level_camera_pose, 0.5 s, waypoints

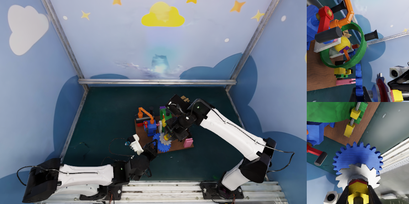R 79 644 323, -39 92 -2, 55 21 -81, 25. L 21 690 316, 47 19 86, 37 -93 0, 8. Camera 879, 1 77 64, 100 -2 0
R520661331461592498555521419025 L505673329547519586537407500008

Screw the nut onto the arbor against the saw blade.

R520662331461592499539515409012 L505673329547520586538408500000
